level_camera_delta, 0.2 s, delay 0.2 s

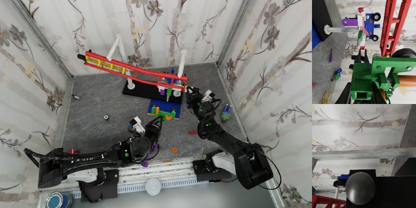R 160 718 507, -30 -1 95, -3 100 0, 19. L 5 690 317, 46 10 88, 7 -99 8, 29. Camera 961, -2 86 51, 100 2 0

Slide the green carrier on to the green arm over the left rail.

R500505500498500500485 L503486502506497491487
